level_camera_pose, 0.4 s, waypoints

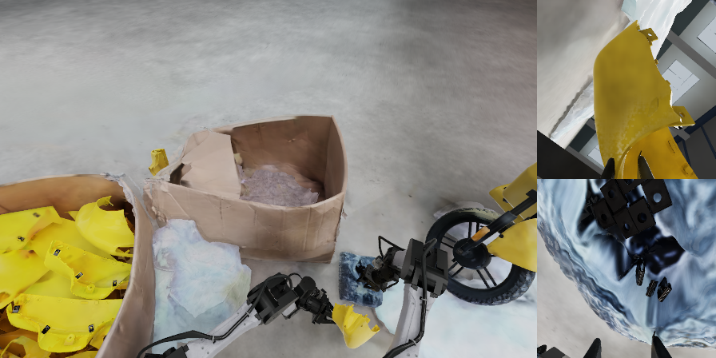R 411 1099 399, -36 93 10, 78 36 -52, 32. L 273 1068 248, 89 20 -42, 40 -79 47, 14. Camera 1194, 0 74 68, 100 0 0
R603775350464593510578536448032 L568767312589520458540421547014

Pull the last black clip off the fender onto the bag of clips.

R599764339453587512580548465033 L569769313590521461540423550000
